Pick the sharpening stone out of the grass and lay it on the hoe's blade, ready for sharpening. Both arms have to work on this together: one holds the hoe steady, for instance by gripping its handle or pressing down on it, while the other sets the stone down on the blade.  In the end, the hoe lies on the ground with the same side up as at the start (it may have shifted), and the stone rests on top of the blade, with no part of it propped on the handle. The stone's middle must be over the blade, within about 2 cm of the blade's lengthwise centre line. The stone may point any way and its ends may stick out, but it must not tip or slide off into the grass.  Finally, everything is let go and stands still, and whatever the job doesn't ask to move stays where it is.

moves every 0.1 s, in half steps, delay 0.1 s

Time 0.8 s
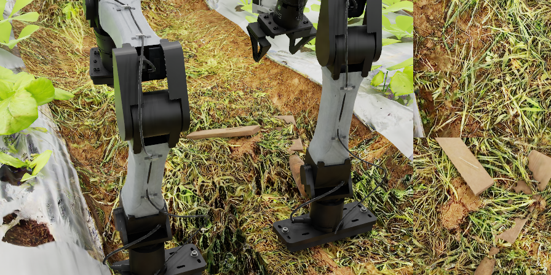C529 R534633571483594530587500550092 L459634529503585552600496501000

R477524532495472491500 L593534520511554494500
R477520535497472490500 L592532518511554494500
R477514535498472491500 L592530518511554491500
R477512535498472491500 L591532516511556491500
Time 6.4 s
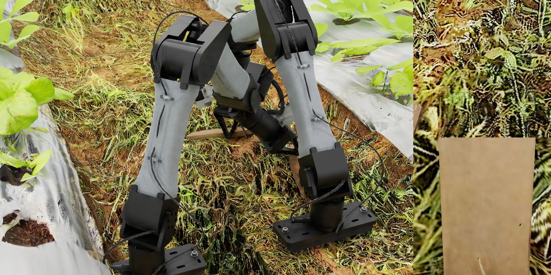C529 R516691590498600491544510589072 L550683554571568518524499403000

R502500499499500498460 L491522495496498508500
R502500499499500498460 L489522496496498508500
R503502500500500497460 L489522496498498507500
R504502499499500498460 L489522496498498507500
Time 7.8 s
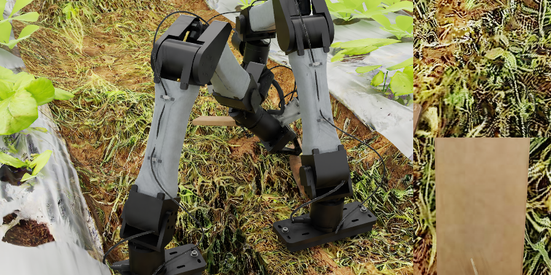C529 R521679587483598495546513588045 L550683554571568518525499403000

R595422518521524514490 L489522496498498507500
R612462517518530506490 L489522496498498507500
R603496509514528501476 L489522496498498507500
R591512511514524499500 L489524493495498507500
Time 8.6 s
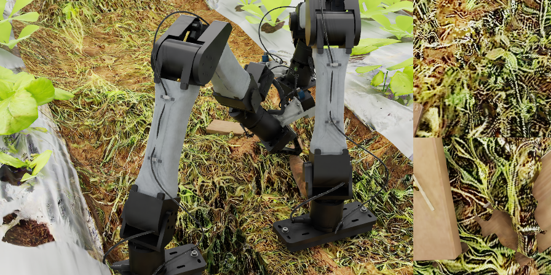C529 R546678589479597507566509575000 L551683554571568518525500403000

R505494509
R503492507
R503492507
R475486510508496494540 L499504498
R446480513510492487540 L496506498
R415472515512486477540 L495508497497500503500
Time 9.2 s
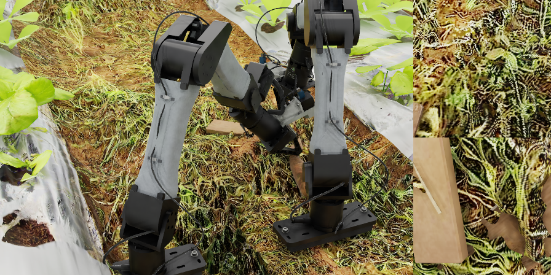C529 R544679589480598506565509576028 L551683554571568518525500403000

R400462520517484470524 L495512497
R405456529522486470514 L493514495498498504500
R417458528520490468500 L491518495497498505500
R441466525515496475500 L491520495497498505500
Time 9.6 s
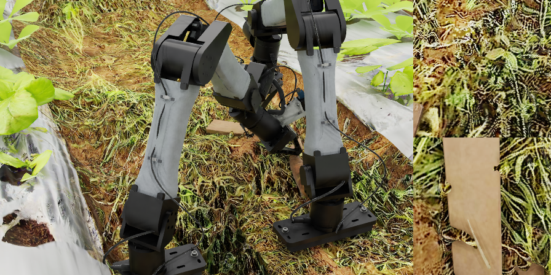C529 R526676590492599510554496584063 L551683554571568518525500403000

R455470524515500480500 L489522493495498507500
R479474522514504489500 L489522493495498507500
R492476519511504494500 L489522493495498507500
R498478517509504498500 L489522493497498505500
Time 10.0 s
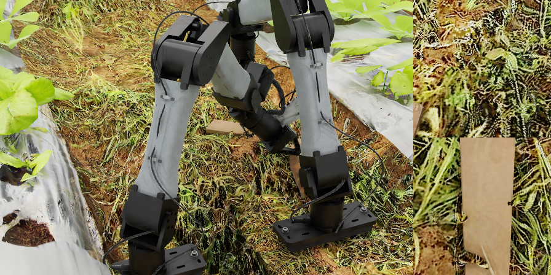C529 R519675591501599513551488585063 L551683554571568518525500403000

R495478517507502499500 L489522493497498505500
R494478515507502499500 L489522493495498507500
R494478515507502499500 L489522493495498507500
R495482509506500501500 L489522493495498507500
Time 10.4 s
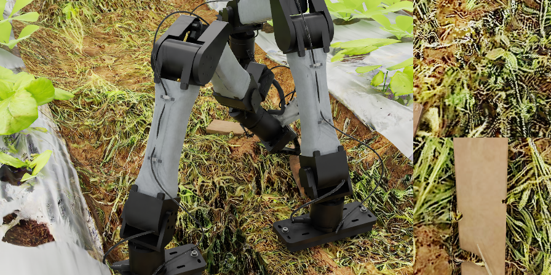C529 R519674592502599514552487585063 L551683554571568518525500403000

R497488505 L489522493497498505500
R497492503 L491522495497498505500
R497494503 L489522493495498507500
L489522493495498507500
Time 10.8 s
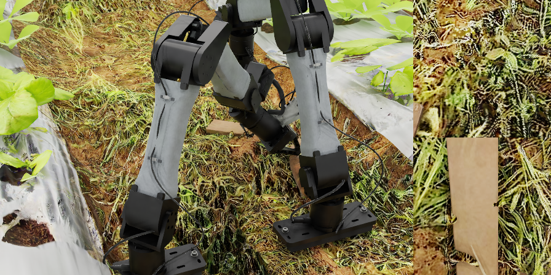C529 R519672593502599516552485584063 L551683554571568518525500403000

L489522493495498507500
L489522493497498505500
R500518500 L489522493497498505500
R500536503498500501500 L489522493495498507500
R502562499494500502500 L489522493495498507500
R505586493487500500500 L489522493495498507500
R508596488484498500500 L489522493497498505500
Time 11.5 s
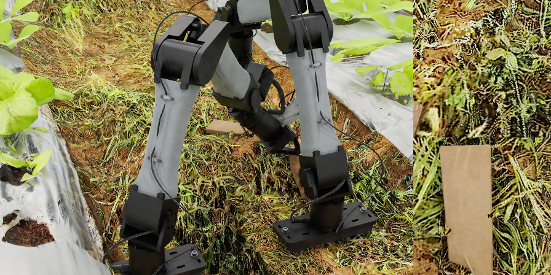C529 R518675595501598519552483584063 L551683554571568518525500403000

R507590489487498500500 L489522493497498505500
R507576489488498502500 L489522493495498507500
R508566488491498502500 L489522493495498507500
R510556487491498502500 L489522493495498507500
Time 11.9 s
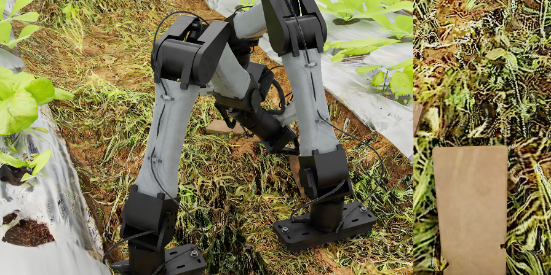C529 R517686596502599516552485584063 L551683554571568518525500403000

R511550486490500500500 L489522493497498505500
R511538488491500502500 L489522493497498505500
R511532488491500502500 L489522493495498507500
R510526487494500502500 L489522493495498507500
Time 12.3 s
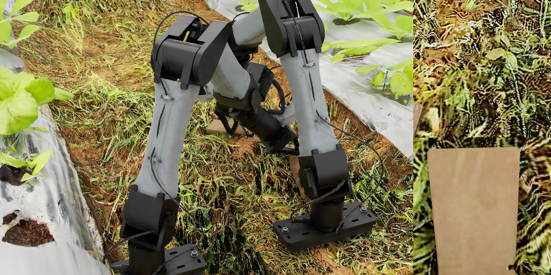C529 R517689596502599515551486585063 L551683554571568518525500403000

R510526487494500502500 L489522493495498507500
R510526487493500501500 L489522493497498505500
R510524487493500501500 L489522493497498505500
R510520490493500501500 L489522493495498507500
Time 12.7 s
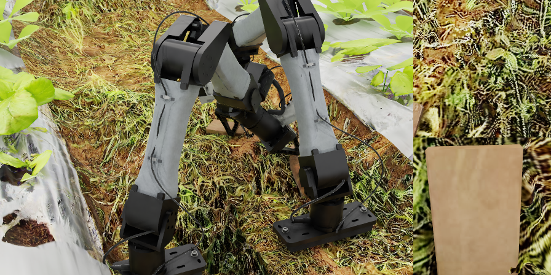C529 R518691596502599515552487585063 L551683554571568518525500403000

R506514492 L489522493495498507500
R502508496 L489522493495498507500
R500504497 L489522493497498505500
R500504497 L489522493497498505500
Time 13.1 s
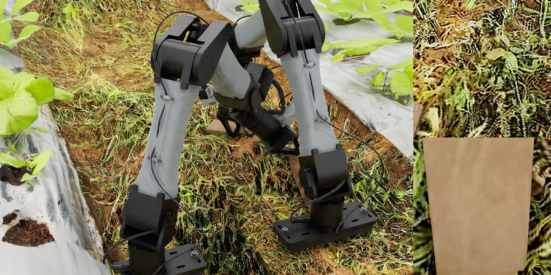C529 R519692595501599513552488585063 L551683554571568518525500403000

R500504497 L489522493495498507500
R500504497 L489522493495498507500
R500504497 L489522493495498507500
R500504497 L489522493497498505500
R500504497 L491522495497498505500
R500504497 L489522493495498507500
R500504497 L489522493495498507500
R500504497 L489522493495498507500
R500504497500500500460 L489522493497498505500
R500504497500498500460 L489522493497498505500
R502502499500500500460 L489522493495498507500
R502502499500500500460 L489522493495498507500
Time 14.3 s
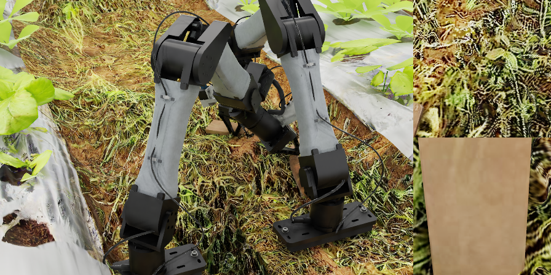C529 R518692595501599512552489585045 L551683554571568518525500403000

R502502499500500500460 L489522493495498507500
R502482499 L489522493497498505500
R502464499498500504490 L489522493497498505500
R501434502497500518490 L489522493495498507500
R501402504498500533490 L489522493495498507500
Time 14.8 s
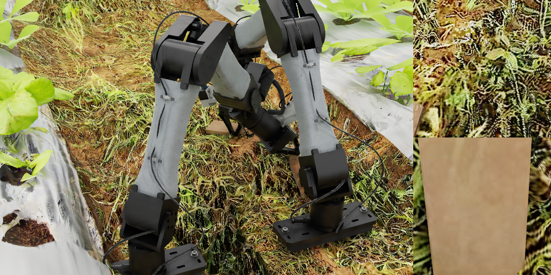C529 R519692593500600510552492585045 L551683554571568518525500403000

R523384522504504533490 L489522493495498507500
R543366540513506528490 L489522493497498505500
R557374554520506522490 L489522493497498505500
R562392558525504515490 L489522493495498507500
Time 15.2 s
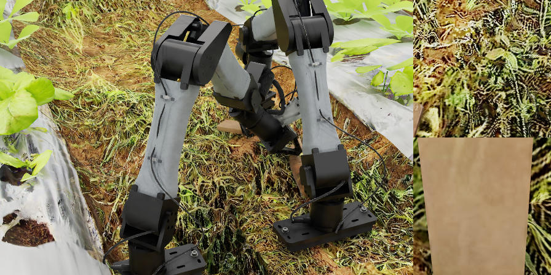C529 R527688590491599496556508582045 L551683554571568518525500403000

R553412547523502509490 L489522493495498507500
R542422538521500506490 L489522493495498507500
R517422537523498507490 L489522493497498505500
R502424537523496507490 L491522495497498505500
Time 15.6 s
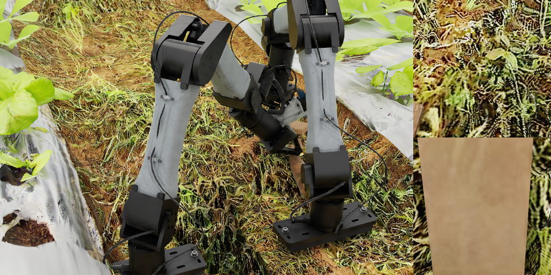C529 R537685592488599496559510580045 L551683554571568518525500403000

R494426533523496507490 L489522493495498507500
R492426535522498505490 L489522493495498507500
R494426533522498505490 L489522493495498507500
R494428533524500504490 L489522493497498505500
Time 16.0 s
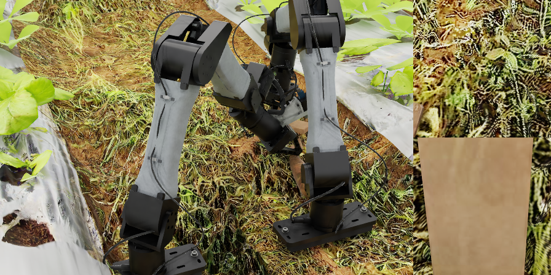C529 R538684593487599497558510581045 L551683554571568518525500403000

R494436528521500504490 L489522493497498505500
R497450518515500503490 L489522493495498507500
R497470513510500502490 L489522493495498507500
R500492503 L489522493495498507500
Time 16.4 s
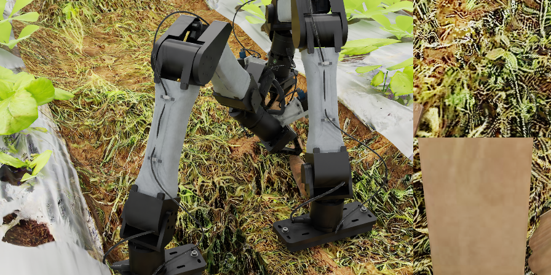C529 R537676597485599506558504582045 L551683554571568518525500403000

L489522493495498507500
R500504497 L489522493497498505500
R502504499 L491522495497498505500
R502504499 L489522493495498507500
R502504499 L489522493495498507500
R502504499 L489522493495498507500
R502504499 L489522493497498505500
R500504497 L489522493497498505500
R500504497 L489522493495498507500
R500504497 L489522493495498507500
R516520500496500498490 L489522493495498507500
R533538502495500497490 L489522493495498507500
R537552501493500495490 L489522493497498505500
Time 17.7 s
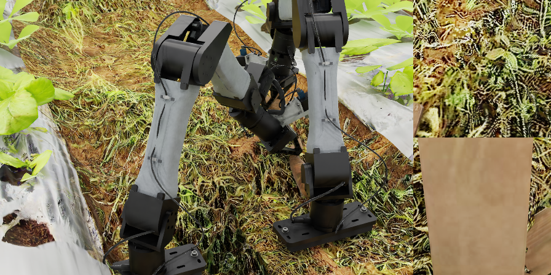C529 R538675598485599507558503581045 L551683554571568518525500403000

R532566498492500494490 L491522495497498505500
R522574492489498493490 L489522493495498507500
R518568488487498493490 L489522493495498507500
R515560490488498494490 L489522493495498507500
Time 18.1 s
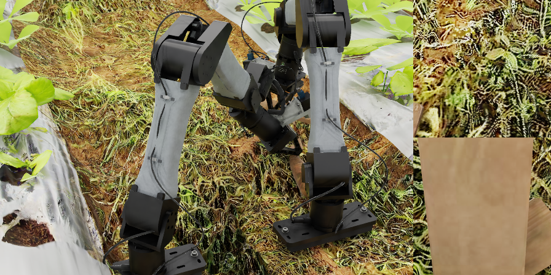C529 R542680599486599507558503581045 L551683554571568518525500403000

R514556491491500495490 L489522493497498505500
R511556491493500495490 L489522493497498505500
R508556488491500495490 L489522493495498507500
R510556487491500495490 L489522493495498507500
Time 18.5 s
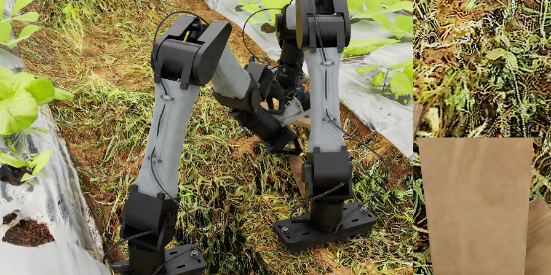C529 R543683599486599507558503581045 L551683554571568518525500403000

R510554490491500495490 L489522493495498507500
R510552487491500495490 L489522493497498505500
R510546487491500495490 L489522493497498505500
R507542487491500495490 L489522493495498507500
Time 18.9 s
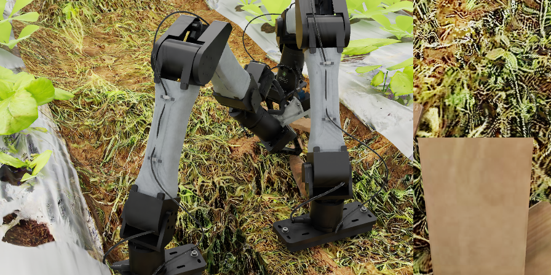C529 R543686599486599507558503581045 L551683554571568518525500403000

R508538488492500496490 L489522493495498507500
R508538488492500496490 L489522493495498507500
R508538488492500496490 L489522493497498505500
R506538488491500495490 L491522495497498505500
R506530488492500496490 L489522493495498507500
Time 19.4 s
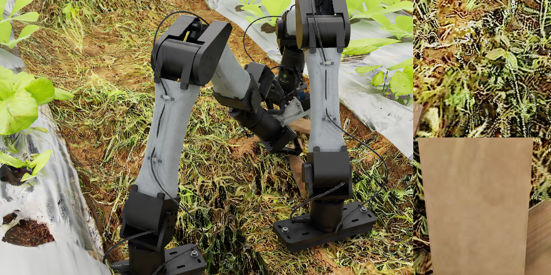C529 R544688599486599506558504581045 L551683554571568518525500403000

R505518493 L489522493495498507500
R502504499 L489522493495498507500
L489522493495498507500
L489522493497498505500
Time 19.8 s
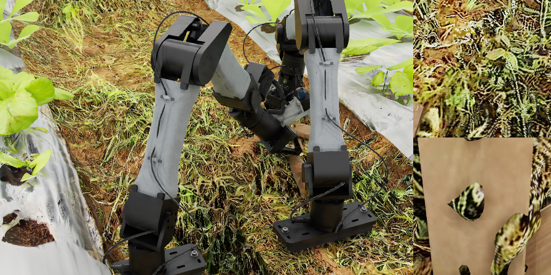C529 R544690597487599503558505581045 L551683554571568518525500403000

L489522493497498505500
L489522493495498507500
R502508499 L489522493495498507500
R502512499 L489522493495498507500
R502512499 L489522493495498507500
R500510497 L489522493495498507500
R500508497 L489522493497498505500
R502508499 L489522493497498505500
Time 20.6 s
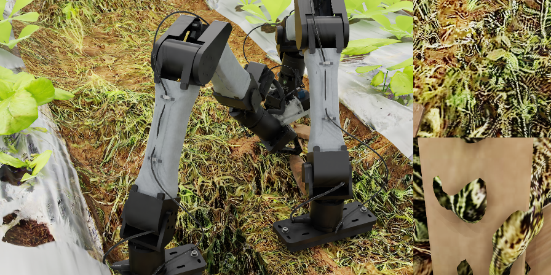C529 R544691598487599503558505581045 L551683554571568518525500403000

R502508499 L488524492495498507500
R502508499 L488524492495498507500
R500508497 L488524492495498507500
R500508497 L488524492495498507500
R499508498 L488524492495498507500
R499508498 L488522492495498507500
R499508498 L488522492495498507500
R499508498 L488524492495498507500
R500508497 L488522492495498507500
R499506498499500498532 L488524492495498507500
R499506498499500498532 L488524492495498507500
R499506496497500500525 L488524492495498507500
R490508482491500502500 L488524492495498507500
